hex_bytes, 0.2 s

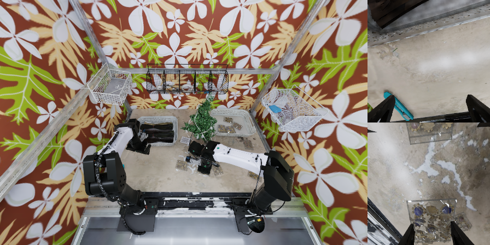R 123 730 232, 3 100 -1, 31 0 95, 47. L -272 702 331, -1 100 -1, 97 0 -25, 90. Camera 800, 0 78 63, 100 0 0

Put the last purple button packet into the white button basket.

8068037FB7FE8078029D180080080080080080000F
